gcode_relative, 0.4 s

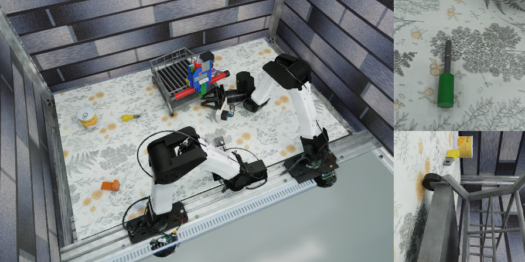R 393 -29 65, 28 95 -11, 6 10 99, 38. L 121 26 51, 82 -10 -57, -8 -100 6, 33. Camera -344 303 955, 55 -22 -81, -38 -92 0

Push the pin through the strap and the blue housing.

T1 G91 G1 X0.0 Y0.0 Z0.0 A0.0 B0.0 C0.0 S39.0
T2 G91 G1 X-0.1 Y0.2 Z-0.8 A0.1 B0.0 C0.0 S33.3
